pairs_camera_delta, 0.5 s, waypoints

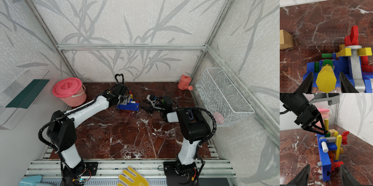R 22 82 791, -94 -19 29, 33 -72 60, 54. L -133 47 810, 5 3 100, 99 12 -6, 41. Camera 797, 0 -64 -77

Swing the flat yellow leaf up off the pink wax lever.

R: position x=+0 y=+0 z=+0 grip=+1 | L: position x=-3 y=-14 z=-90 rotation rx=+3.8 ry=+1.1 rz=-1.4 grip=+1
